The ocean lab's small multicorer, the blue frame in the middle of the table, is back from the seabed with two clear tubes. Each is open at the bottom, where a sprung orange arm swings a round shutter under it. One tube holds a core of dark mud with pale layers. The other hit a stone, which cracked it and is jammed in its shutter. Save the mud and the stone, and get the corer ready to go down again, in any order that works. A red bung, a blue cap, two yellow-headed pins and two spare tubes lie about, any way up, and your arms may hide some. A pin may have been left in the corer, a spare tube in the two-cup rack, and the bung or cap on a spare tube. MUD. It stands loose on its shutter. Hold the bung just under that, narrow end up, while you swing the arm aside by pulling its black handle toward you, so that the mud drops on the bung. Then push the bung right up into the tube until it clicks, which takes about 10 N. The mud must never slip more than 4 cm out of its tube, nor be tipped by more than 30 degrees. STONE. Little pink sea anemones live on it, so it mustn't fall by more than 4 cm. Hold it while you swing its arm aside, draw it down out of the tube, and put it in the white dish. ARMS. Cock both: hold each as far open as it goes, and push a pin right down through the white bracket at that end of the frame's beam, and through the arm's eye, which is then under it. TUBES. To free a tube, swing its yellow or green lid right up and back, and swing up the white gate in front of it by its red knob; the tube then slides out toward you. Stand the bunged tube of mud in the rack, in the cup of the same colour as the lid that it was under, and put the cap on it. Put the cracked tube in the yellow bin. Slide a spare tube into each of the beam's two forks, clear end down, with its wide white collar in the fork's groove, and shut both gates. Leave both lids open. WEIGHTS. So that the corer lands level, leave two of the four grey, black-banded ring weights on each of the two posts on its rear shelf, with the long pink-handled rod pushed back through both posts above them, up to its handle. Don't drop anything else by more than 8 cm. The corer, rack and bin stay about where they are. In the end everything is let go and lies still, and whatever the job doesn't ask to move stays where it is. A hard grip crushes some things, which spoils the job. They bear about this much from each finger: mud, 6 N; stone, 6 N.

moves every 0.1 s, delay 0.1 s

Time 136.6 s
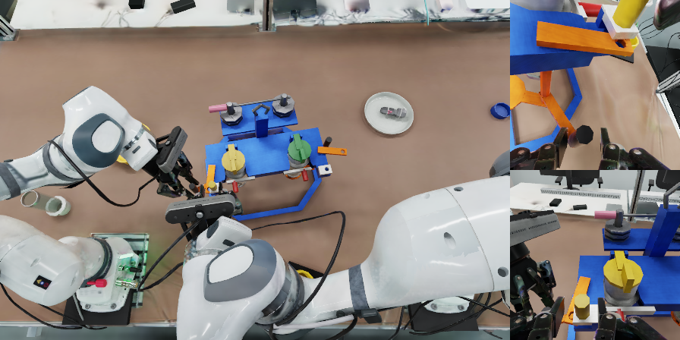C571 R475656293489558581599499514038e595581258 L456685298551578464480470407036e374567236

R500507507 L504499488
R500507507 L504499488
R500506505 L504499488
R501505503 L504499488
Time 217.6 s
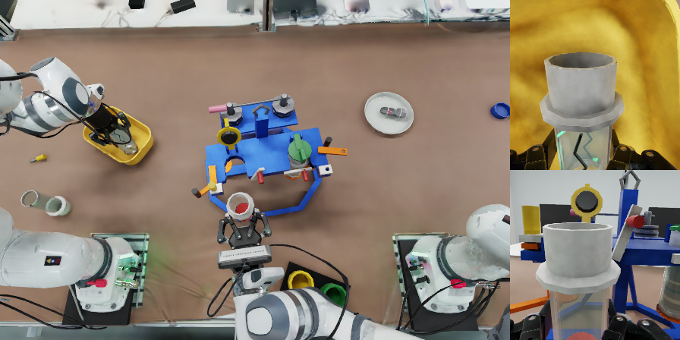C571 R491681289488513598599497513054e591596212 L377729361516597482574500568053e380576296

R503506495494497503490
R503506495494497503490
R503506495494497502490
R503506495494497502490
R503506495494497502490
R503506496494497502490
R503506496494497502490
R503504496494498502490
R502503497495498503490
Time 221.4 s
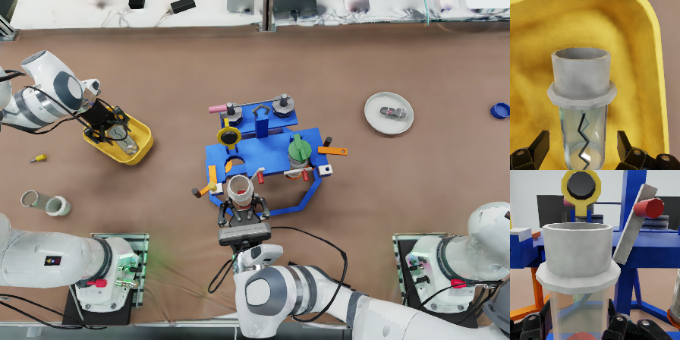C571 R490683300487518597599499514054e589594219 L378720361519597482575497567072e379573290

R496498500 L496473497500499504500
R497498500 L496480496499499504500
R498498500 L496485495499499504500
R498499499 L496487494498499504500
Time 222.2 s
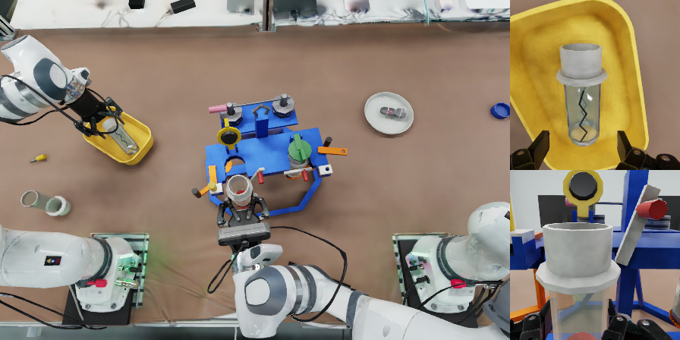C571 R489683300486518597599499514054e589593219 L378710361520597483575496567072e378569282

L495488496499499504500
L495491497499499504500
L495493497499499504500
L495496497499499505500
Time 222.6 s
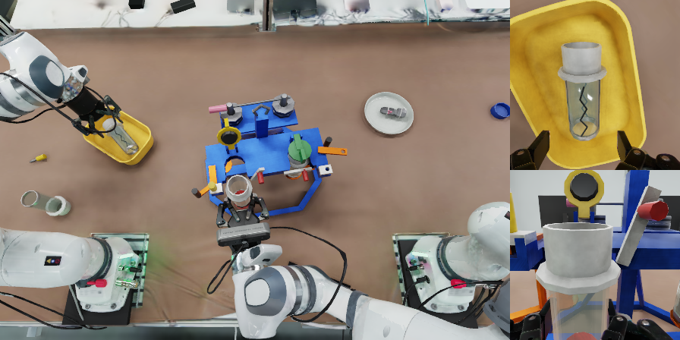C571 R489683299486518597599499514054e589593219 L378707361520597483574496567072e378569280

L495498497499499505500
L495499497499499505500
L495499497499499504500
L495499497499500504500
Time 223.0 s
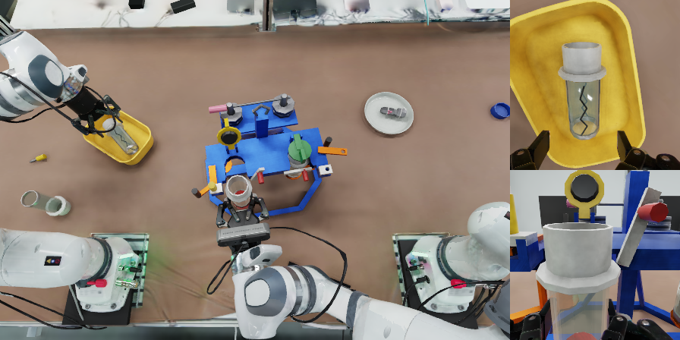C571 R489682299486518597599499514054e589594218 L378707361520597483574496567072e378569280

L495499497499500504500
L495499497499500504500
L495499497499500504500
L495499497499500504500
L496498497499499504500
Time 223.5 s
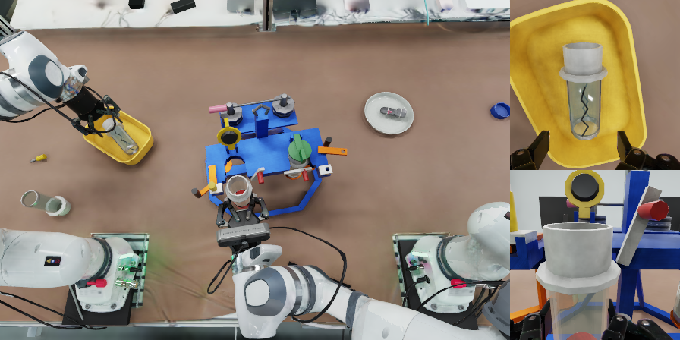C571 R489683299486518597599499514054e589594218 L377707361518597483575498566072e378569280

L498498498499499503500
L499498498
hold
hold
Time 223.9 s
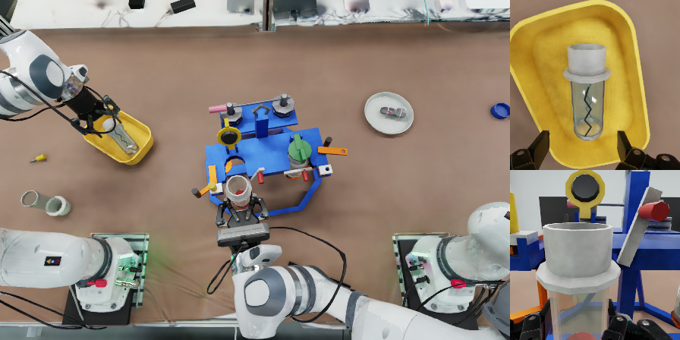C571 R489682299486518597599499514054e589594218 L377707361516597482574500567072e378568279

hold
R500500504
R500500508
R499501513
R498501517
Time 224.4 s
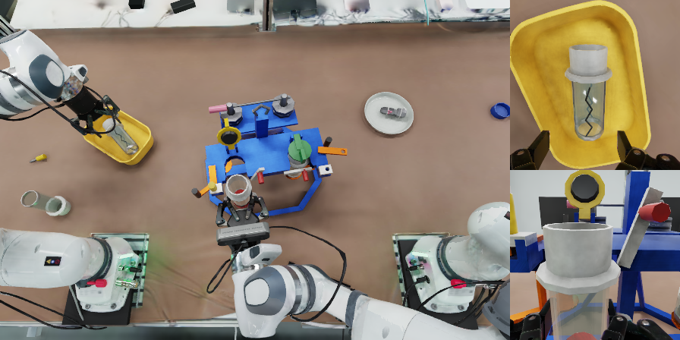C571 R489682301486518597599499514054e588594218 L377707361516597482574500567072e378568279

R497502520
R496502522
R495501522
R495501523
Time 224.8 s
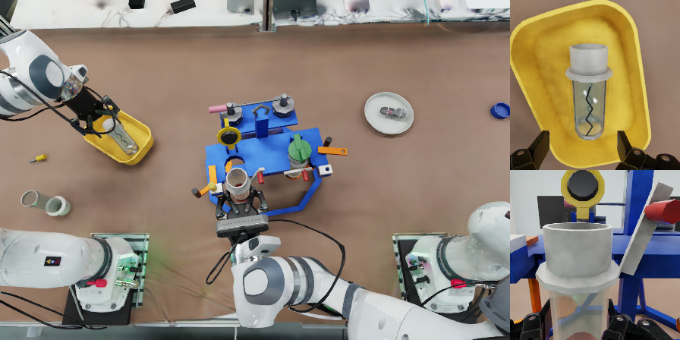C571 R488682306487518597599499514054e587595220 L377707360516597482574500567072e378568279

R496501522
R496501519
R496501516
R497501512
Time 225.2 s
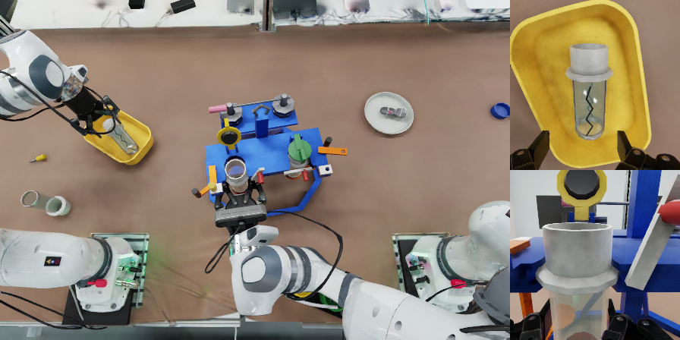C571 R488682311487518597599499514054e586595221 L377707360516597482574500567072e378568279

R497501511
R497501511
R497501512
R497501513
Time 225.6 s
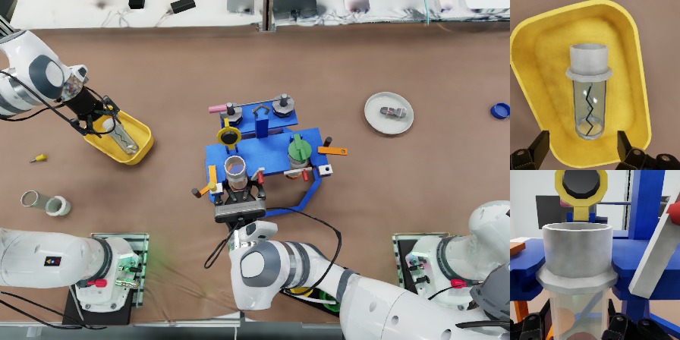C571 R487682313487518597599499514054e585596222 L377707360516597482574500567072e378568279

R497501511
R498501508
R498501505
R498501504
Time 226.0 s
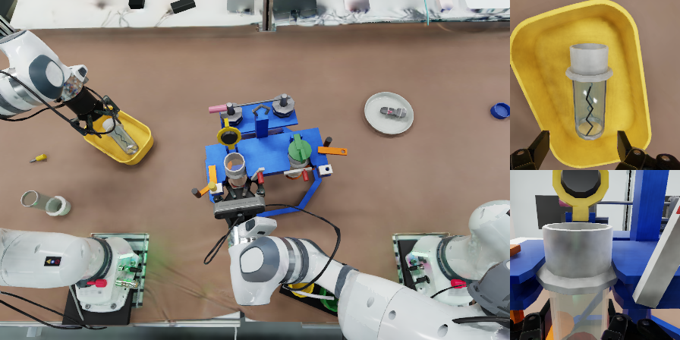C571 R487682315487518597599499514054e585596222 L377707360516597482574500567072e378568279

R498501504
R498501504
R498501504
R499501504
R499501503
R499501503
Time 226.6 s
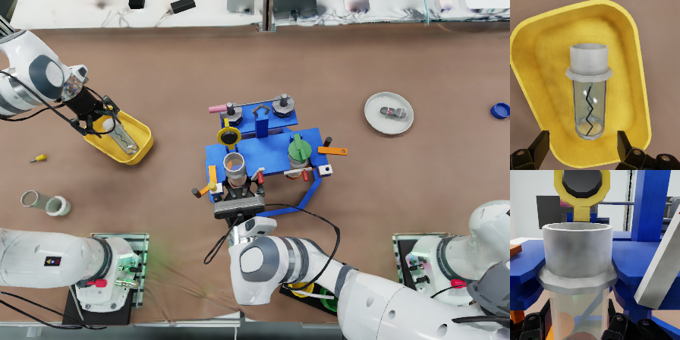C571 R487682315486518597599499514054e585596222 L377707360516597482574500567072e378568279

R500501503
R500501503
R500501503
R500501503499499501516
R500501503499499501516
R500501503499500501516
R500502503499500501512
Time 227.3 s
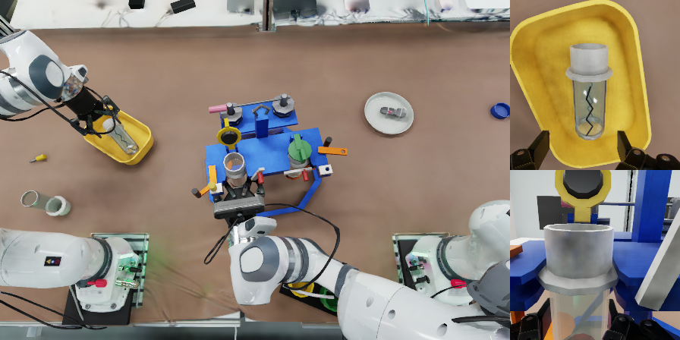C571 R486682316486517598599498514070e584596223 L377707360516597482574500567072e378568279

R501503500
R501504497
R501505495
R501505495
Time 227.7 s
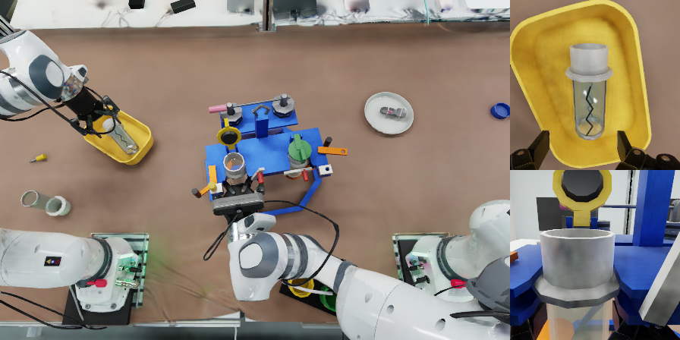C571 R486681317486517598599498514070e584596223 L377707360516597482574500567072e378568279

R501505495
R501505495
R502505495
R504503481
R507500468
R510497456
R514493448
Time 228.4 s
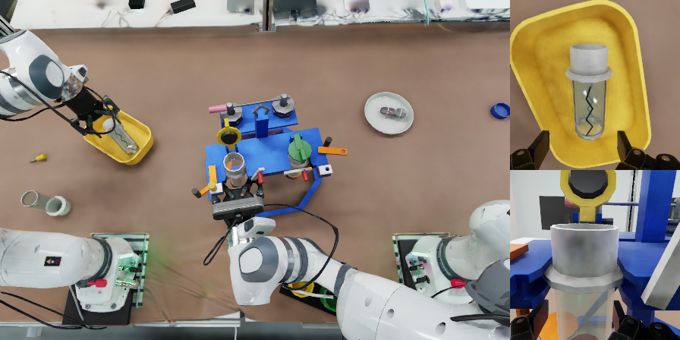C571 R485682312485516598599498516070e585596222 L377707360516597482574500567072e378568279

R514495455497502501500
R520494456498503498500
R523495456499505494500
R530495460501507487460
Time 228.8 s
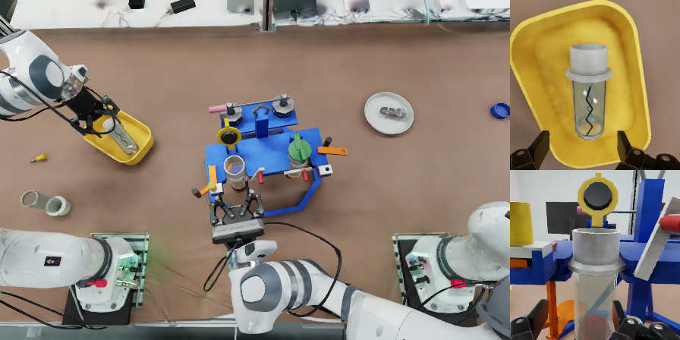C571 R485680299483514598598497517070e588595218 L377707360516597482574500567072e378568279

R532495463503507482460
R532491468503506480460
R532487472502505479476
R533481476501503479492e521476508
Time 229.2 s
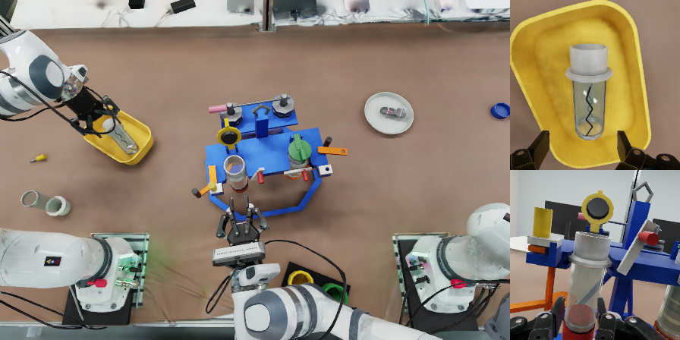C571 R491677289488510599597479514029e591594215 L377707360516597482574500567072e378568279

R535476478499502479500e526470513
R537473483499501479500
R538469487499499479500
R537470492500499481500
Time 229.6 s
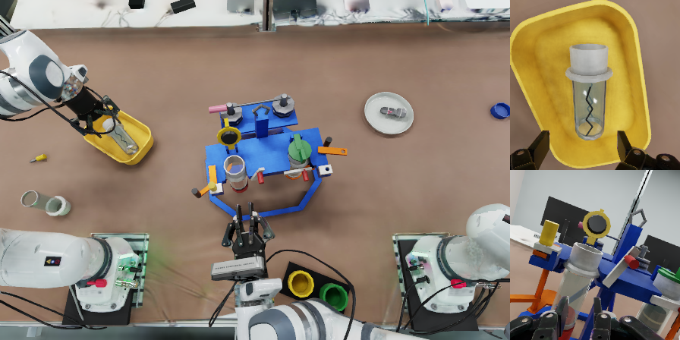C571 R495670284490509599591460512029e595589216 L377707360516597482574500567072e378568279

R534471495501498482500
R531474498501498485500
R528477500502498486500
R525480503502499488500
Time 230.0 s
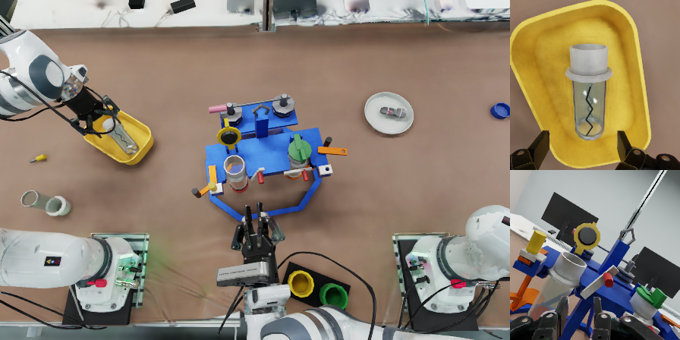C571 R501661283490508599584447513029e601583220 L377707360516597482574500567072e378568279

R523482505502499489500
R519488508501500491500
R516492509500500493500
R514495508500500495500
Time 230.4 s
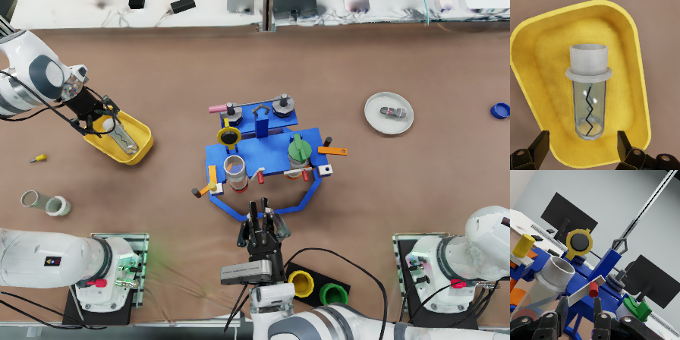C571 R503657285490506599580441512029e604580222 L377707360516597482574500567072e378568279

R512497508500500496500
R511499508499500497500e507491514
R510500508499500497500e506491514
R510501509498500498500
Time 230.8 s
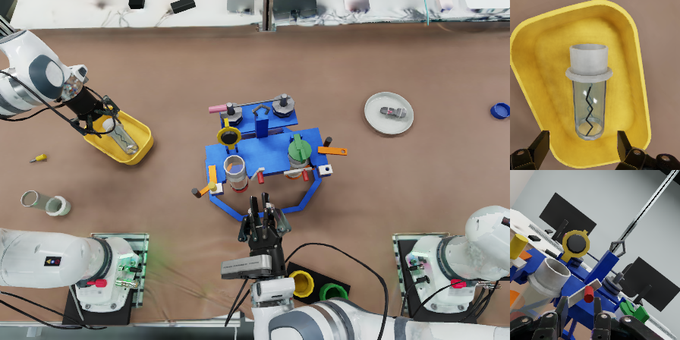C571 R503656287490505599579440511029e604580223 L377707360516597482574500567072e378568279

R511500506498500498500
R511500502498500498500
R511501499497500498500
R511501498497499498500
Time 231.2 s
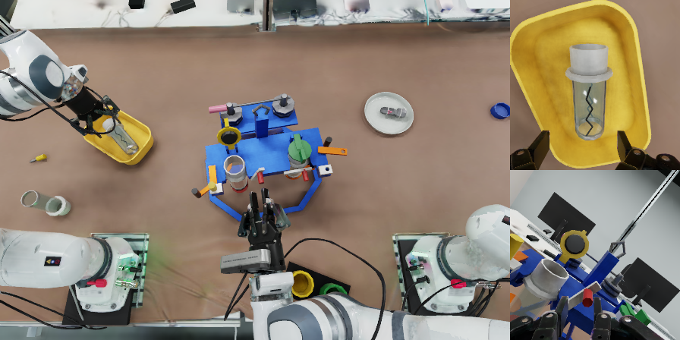C571 R503656289490504599579439510029e604579225 L377707360516597482574500567072e378568279

R511501498497500498500
R511501499497500498500
R511501499498500498500
R511501499498500498500
R511501499498500498500
R511501499498500498500
R511501499498500498500
R510500499
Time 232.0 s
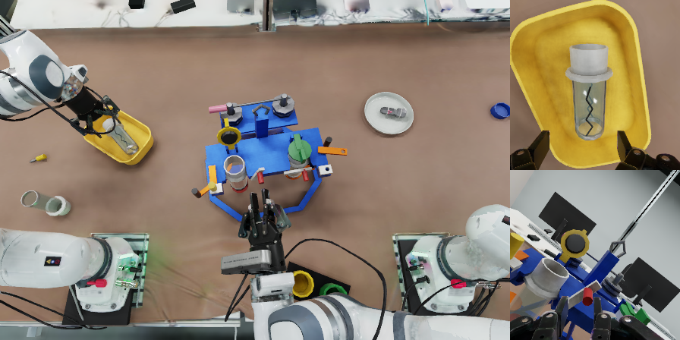C571 R504657289490505599578439511029e604579225 L377707360516597482574500567072e378568279

R508499500
R504499501
R502499501
hold
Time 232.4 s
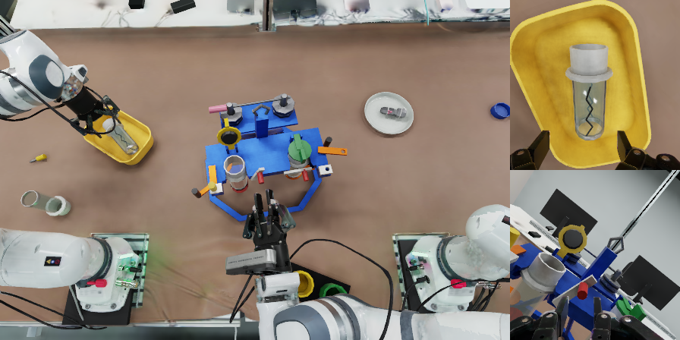C571 R506656289490507599578439512029e606577227 L377707360516597482574500567072e378568279

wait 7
R498500500
R497500504
R496501509
R496501513
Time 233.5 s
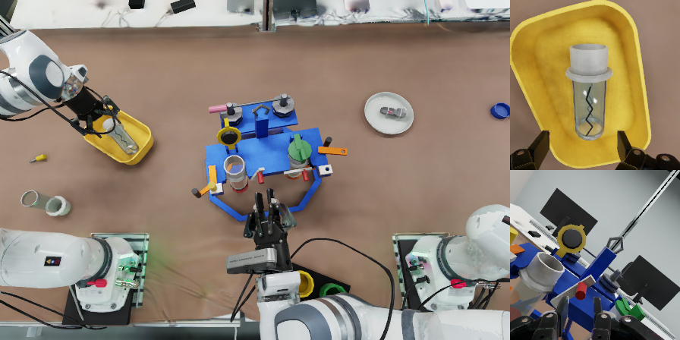C571 R506656290490507599578438512029e606577228 L377707360516597482574500567072e378568279

R495502516
R495503517
R494504518
R492505517
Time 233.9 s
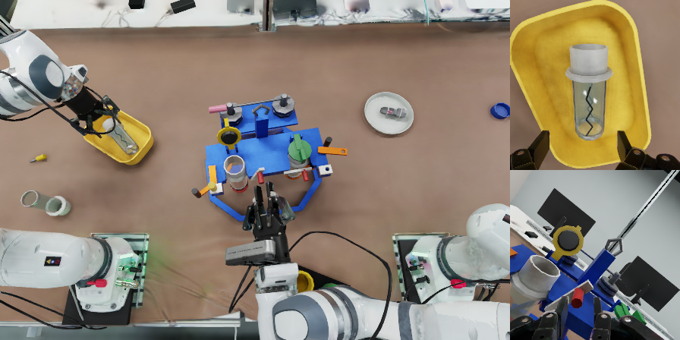C571 R506655294491506599578438511029e605577229 L377707360516597482574500567072e378568279

R489506515
R483507509
R477507503
R471506498
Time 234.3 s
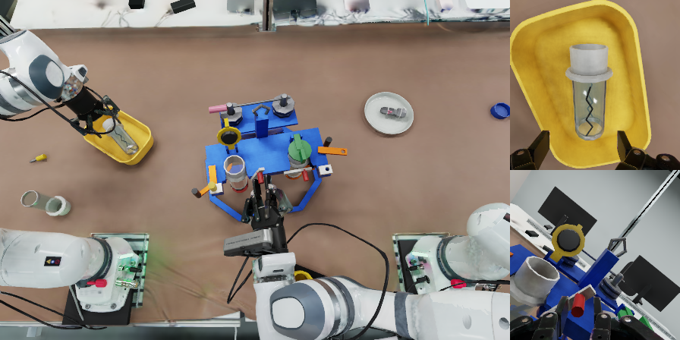C571 R504657298490507599578438512029e604578229 L377707360516597482574500567072e378568279

R468506496
R467509495
R468513495
R470520495
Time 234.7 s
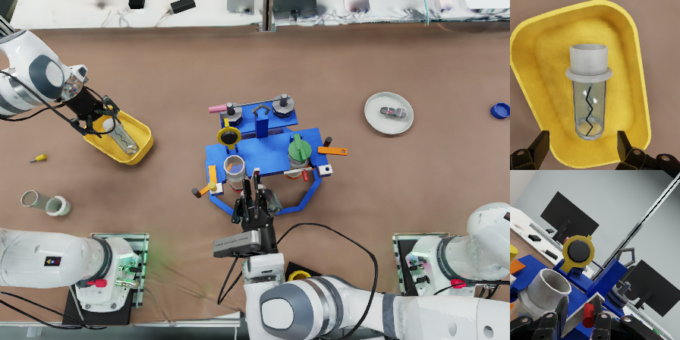C571 R497655297489505599577438512029e600581227 L377707360516597482574500567072e378568279

R472526495
R476532495497502501500
R480537496496502501500
R485530496497502501500e479521491
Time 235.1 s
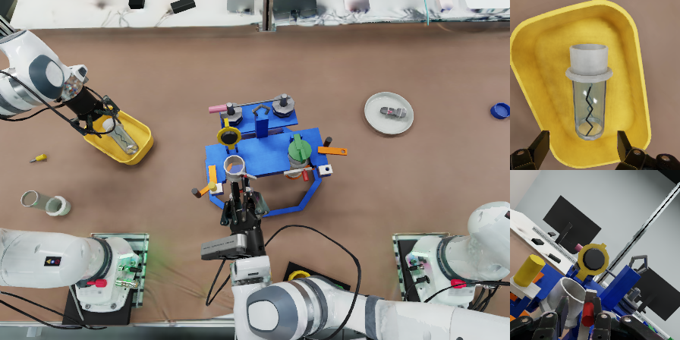C571 R491659296488504599577437512029e595585224 L377707360516597482574500567072e378568279

R488526497497502501500
R490524497497503502500
R492522497497503503500
R494519497497503503500
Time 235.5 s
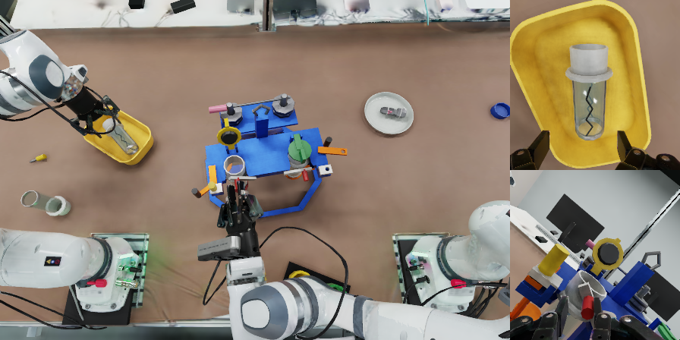C571 R488664296488504599576436512029e592589223 L377707360516597482574500567072e378568279

R494519497497502503500
R495520497497502503500
R495521497496502503500
R495522497496503504500
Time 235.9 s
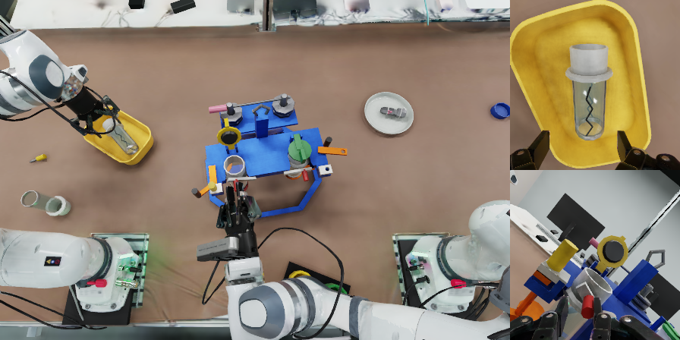C571 R488666296488504599575435512029e590590223 L377707360516597482574500567072e378568279

R495520498497503504500
R496518498497503504500
R496517498497502504500
R496517498497502504500
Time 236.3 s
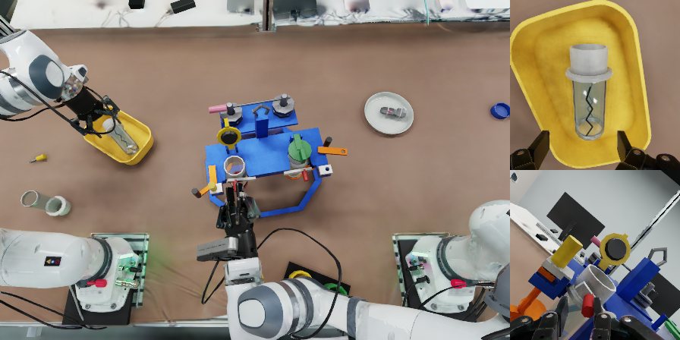C571 R487667296488504599575435512029e589591222 L377707360516597482574500567072e378568279

R496517498496502504500
R496517498496502504500
R496517498496502504500
R496517498496502504500
R496517498497502504500
R496516498497501503500
R496516498497501502500
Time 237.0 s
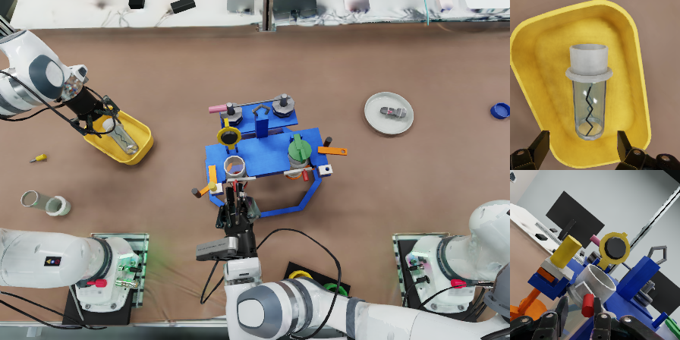C571 R488667296489505599577437511029e589591222 L377707360516597482574500567072e378568279

R496516498497501502500
R496516498497501502500
R496516498497501502500
R496516498497501502500
R496516498497501502500
R496516498497501502500
R496516498498501502500
R496516498498501502500
R496516498498501502500
R496516498497500502500
R496516497497500502500
R496516497497500502500
R495519497497500502500
R495522497497500502500
R495522497497500502500
R495522497497500502500
R495522497497500502500
R495522497497500502500
R495522497497500502500
R495522497497500502500
R495522497497500502500
R495522497497500502500
R495522497496500501500
R495522497496500501500
R495522497496500501500
R495522497496500501500
R495522497496500501500
R495522497496500501500
R500500500500500500500
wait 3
R499503500
R499506500
R499506500
R499506500
R499506500
R499506500
R499506500
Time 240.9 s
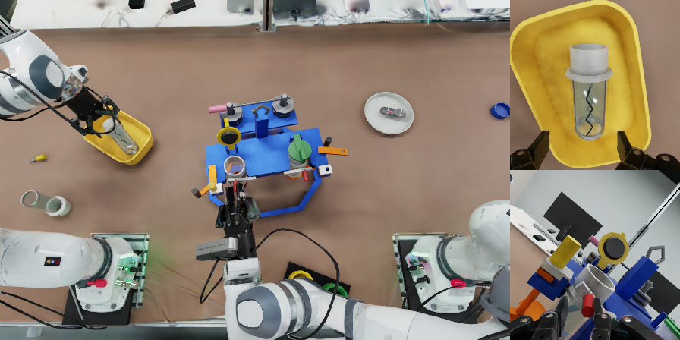C571 R488667296490503599577437510029e589592222 L377707360516597482574500567072e378568279

R499506500
R499506499
R499506499
R499506499
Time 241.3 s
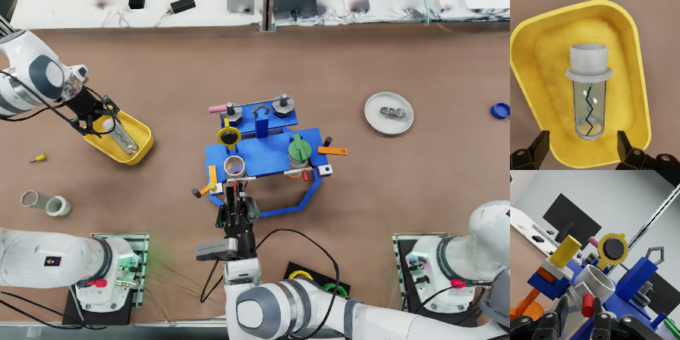C571 R488667296490502599577436509029e589593221 L377707360516597482574500567072e378568279

R499506499
R499506499
R499506499
R499506499
R499506499
R499505500e499501500
R500502500499500500500e500500500
R500500500e500500500
Re500500500
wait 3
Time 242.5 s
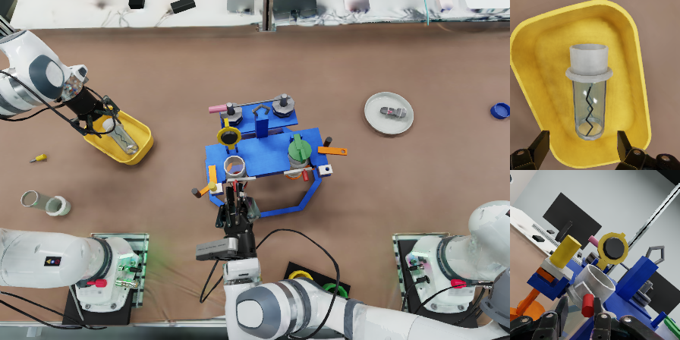C571 R488667296490503599577437509029e589593220 L377707360516597482574500567072e378568279

hold
R501498494
R502496487
R504498480
R506500473
R507508476
R508514481
R507520488
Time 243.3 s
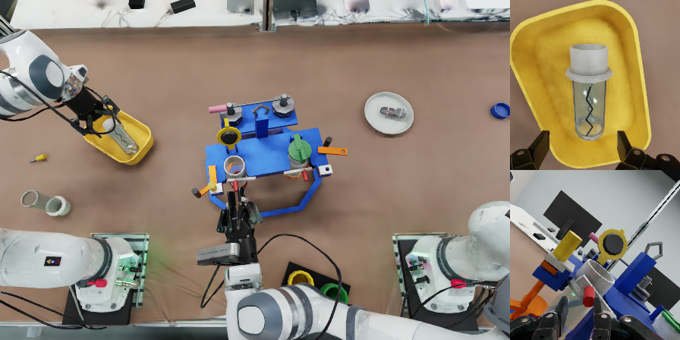C571 R489669293491504599577437510029e589593219 L377707360516597482574500567072e378568279

R507525493
R505525499
R505517508
R504505517502501502500
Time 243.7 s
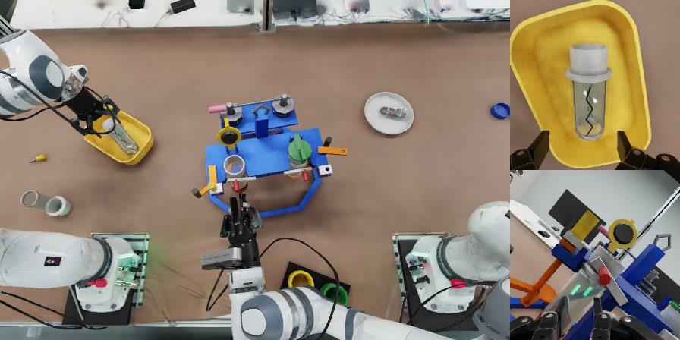C571 R489677292489504599575435511029e588596217 L377707360516597482574500567072e378568279

R502497522502502502500
R501492518502501502500
R499489516502500502500
R498488514503500502500
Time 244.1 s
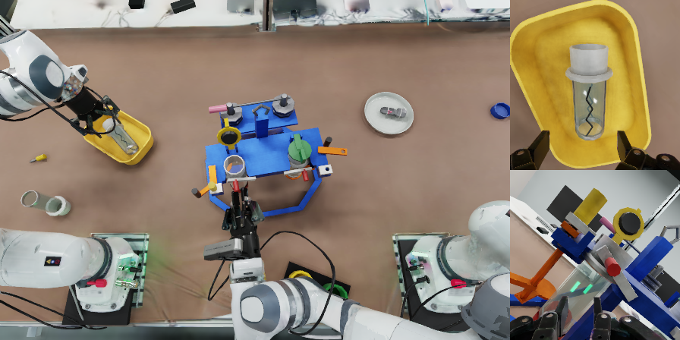C571 R490679297491505599576435510029e586597218 L377707360516597482574500567072e378568279

R498488511503499502500
R497488511503499502500
R496488511504499502500
R496487510504498502500
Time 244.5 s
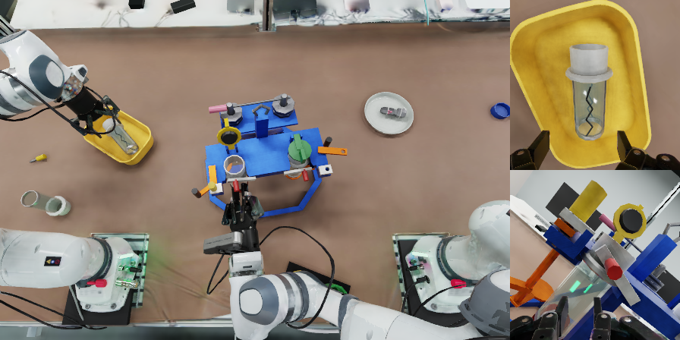C571 R490679300492506599576436510029e585597219 L377707360516597482574500567072e378568279

R495487510504498502500
R495487510504498502500
R496487510504498502500
R496487508504498502500
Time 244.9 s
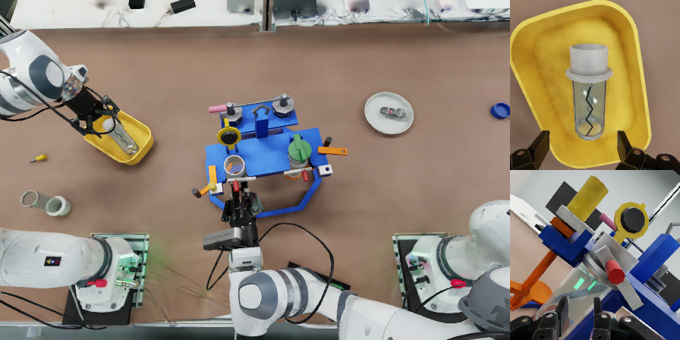C571 R490679302492506599576436511029e585597220 L377707360516597482574500567072e378568279

R496487506505498502500
R497487506505498502500
R497487506505498502500
R497487506505498502500
R497487506505498502500
R497487506504498502500
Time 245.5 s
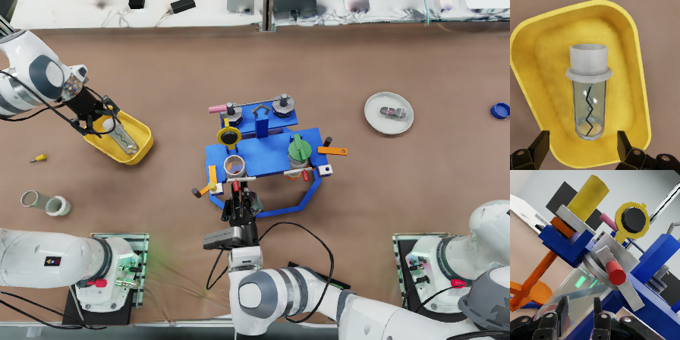C571 R489679302491506599576436511029e585597220 L377707360516597482574500567072e378568279

R499488505504499501500
R500491503
R500491502
R500491502
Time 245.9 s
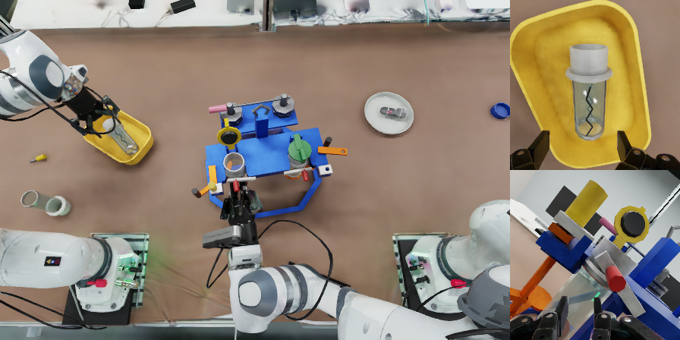C571 R489678303490505599577436511029e585597220 L377707360516597482574500567072e378568279

R500491502
R500491502
R500491502
R500492502
R501494502
R501495503
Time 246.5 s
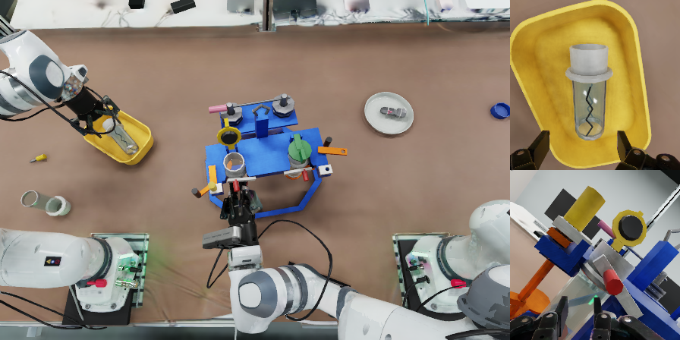C571 R489677303489502599576436510029e585597220 L377707360516597482574500567072e378568279

R501496503
R501497503
R501497503
R501497503
R501497503
R501497503
R501497503
R501497502
R501497502
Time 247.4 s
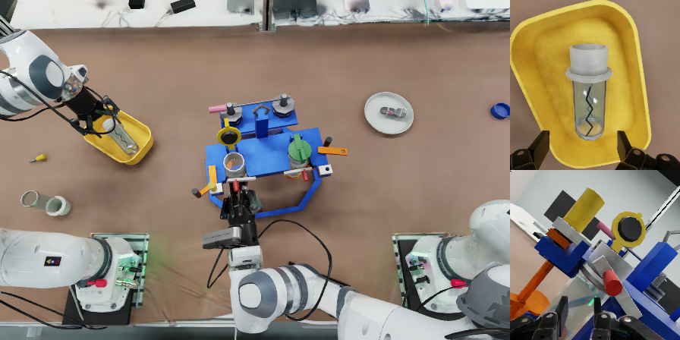C571 R489677303489501599576436509029e585597220 L377707360516597482574500567072e378568279

R503496491
R505496480
R507496470
R508498461
R508497458
R509495459497501500500
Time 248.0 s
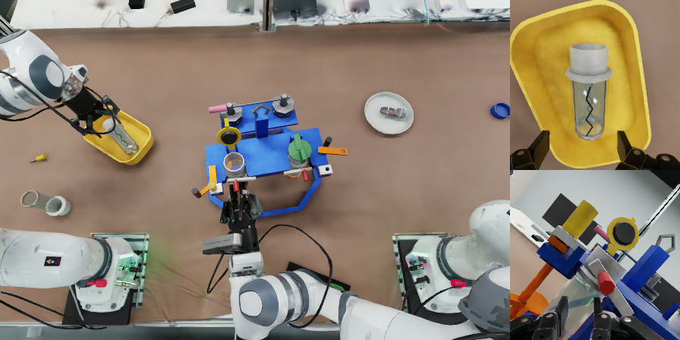C571 R489675297489499599577436508029e586596219 L377707360516597482574500567072e378568279

R509490468496502500500
R509486476495502499500
R508483482495503499500
R508481485495503498500
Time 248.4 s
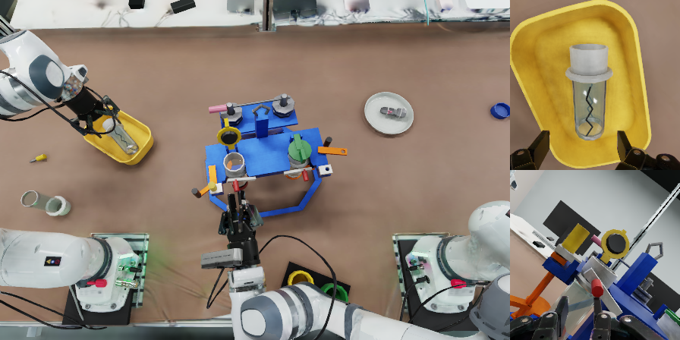C571 R488670292488498599578438508029e588594218 L377707360516597482574500567072e378568279

R507483489495502497500
R505484492496502496500
R505490498496502496500
R504496502497501496500
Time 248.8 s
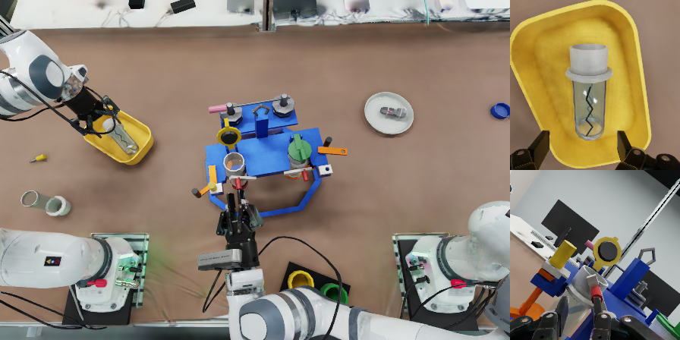C571 R488664291489500599579439509029e590592220 L377707360516597482574500567072e378568279

R504501507498501496500
R503503511498501496500
R501505515498501496500
R499507518498501496500
R497511518498501496500
R495514517498501496500
R494517517498501496500
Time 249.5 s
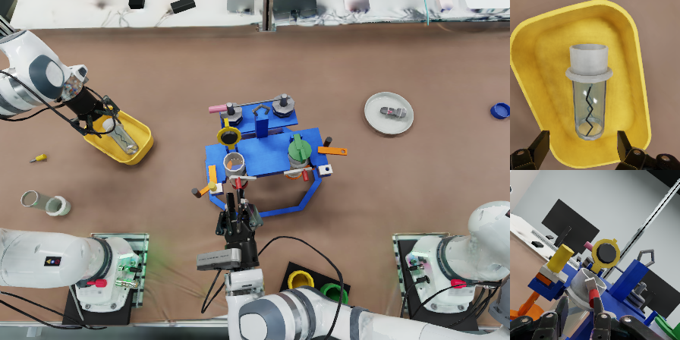C571 R488664291489501599579439509029e590591220 L377707360516597482574500567072e378568279

R495516517498501496500
R495517518499502496500
R496518518499502497500
R496520518499502497500
